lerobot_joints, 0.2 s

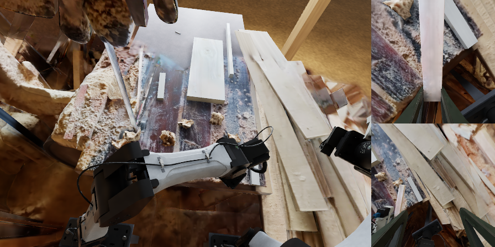R joints -42 77 97 -83 -6 -12, 219 -405 308, 41 -22 -88, -48 -87 -1, 92. L joints -63 117 94 -53 -6 -21, 220 -164 86, 21 -18 -96, -65 -76 -1, 29. Camera -2 -1 700, 56 -1 -83, 9 -99 7
{"right_j1.pos": -42.2, "right_j2.pos": 77.0, "right_j3.pos": 97.2, "right_j4.pos": -83.2, "right_j5.pos": -6.3, "right_j6.pos": -11.5, "right_grip.pos": 100, "left_j1.pos": -63.0, "left_j2.pos": 117.1, "left_j3.pos": 94.5, "left_j4.pos": -52.5, "left_j5.pos": -6.3, "left_j6.pos": -21.4, "left_grip.pos": 31}

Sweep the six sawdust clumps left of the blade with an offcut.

{"right_j1.pos": -42.2, "right_j2.pos": 77.0, "right_j3.pos": 97.2, "right_j4.pos": -83.2, "right_j5.pos": -6.3, "right_j6.pos": -11.5, "right_grip.pos": 100, "left_j1.pos": -62.3, "left_j2.pos": 118.0, "left_j3.pos": 95.4, "left_j4.pos": -53.0, "left_j5.pos": -6.0, "left_j6.pos": -22.3, "left_grip.pos": 0}
